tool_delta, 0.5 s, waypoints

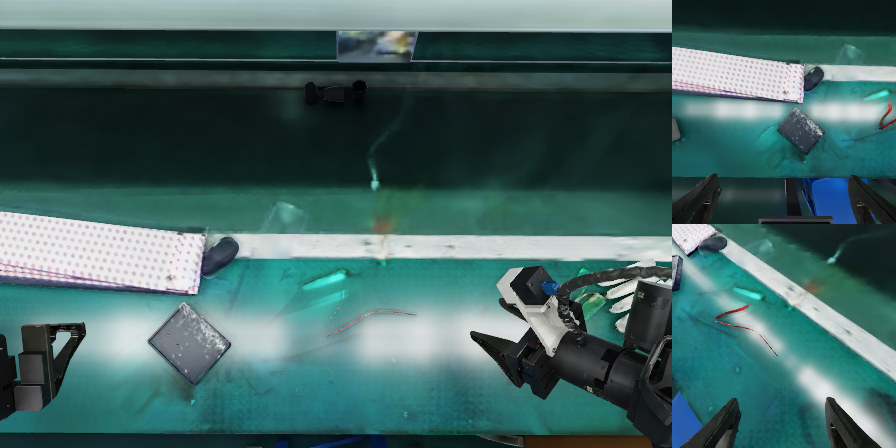R 208 521 56, -54 72 45, 72 12 68, 62. L -293 382 30, 1 89 46, 100 -1 0, 93. Camera 683, 0 94 35, 100 0 0

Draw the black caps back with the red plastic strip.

R499482577534520461485
